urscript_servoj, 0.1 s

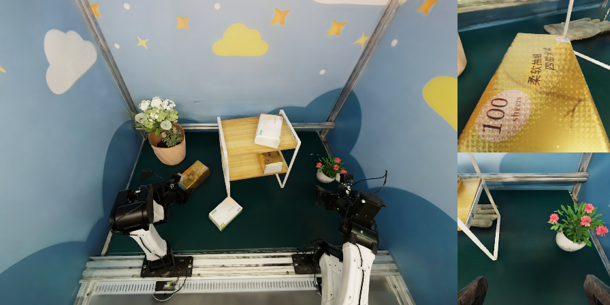R joints -28 28 30 -30 -26 -12, 234 -349 207, 90 -1 -43, -2 -100 0, 92. L joints 15 102 18 56 42 21, 349 273 36, 79 -50 -35, -54 -84 0, 76. Camera -118 75 875, 63 -3 -78, -2 -100 2
servoj([-0.4941, 0.4880, 0.5299, -0.5298, -0.4621, -0.2016]) # right
rq_move(1) # right
servoj([0.2599, 1.7776, 0.3102, 0.9803, 0.7309, 0.3584]) # left
rq_move(43) # left

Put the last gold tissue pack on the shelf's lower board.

servoj([0.2407, 1.6542, 0.3009, 0.7722, 0.6673, 0.3209]) # left
rq_move(156) # left
